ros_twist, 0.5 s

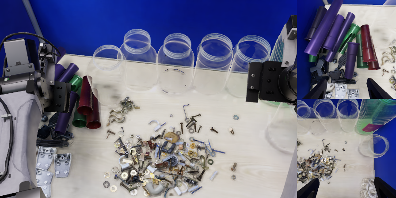R 280 -210 317, 49 -1 -87, 0 -100 1, 92. L 291 276 164, 50 14 -86, 13 -99 -9, 66. Camera -86 -17 811, 53 8 -85, 14 -99 0

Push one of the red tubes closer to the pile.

right_twist: {linear: {x: 0.000, y: 0.000, z: 0.000}, angular: {x: 0.00, y: 0.00, z: 0.00}}
right_gripper: {position: 0.092}
left_twist: {linear: {x: 0.031, y: 0.055, z: 0.065}, angular: {x: -0.06, y: 0.08, z: -0.06}}
left_gripper: {position: 0.092}
